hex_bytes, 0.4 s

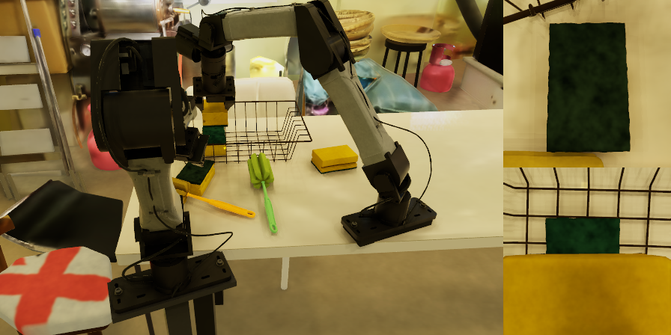R -96 430 974, -6 93 37, 99 1 12, 54. L -150 453 762, 13 85 51, 97 0 -24, 86. Camera 557, 0 53 85, 100 0 0

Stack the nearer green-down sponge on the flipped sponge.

8097F380C7F68008108CF8008008008008008000D1
